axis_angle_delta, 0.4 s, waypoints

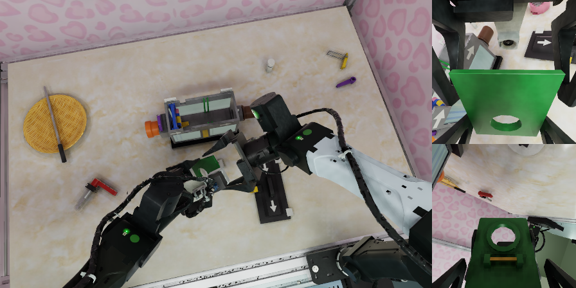R 270 -25 140, -11 87 -47, -88 -31 -37, 86. L 272 8 115, 47 -61 -63, -88 -30 -37, 70. Camera 156 3 767, 27 -6 -96, -21 -98 0

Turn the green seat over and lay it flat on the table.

right position: 0.5 0.2 -0.6; rotation: -0.69 -0.14 -0.71 2.0; gripper: 8.6
left position: 0.0 0.0 0.0; rotation: -0.71 -0.70 0.00 0.1; gripper: 5.8
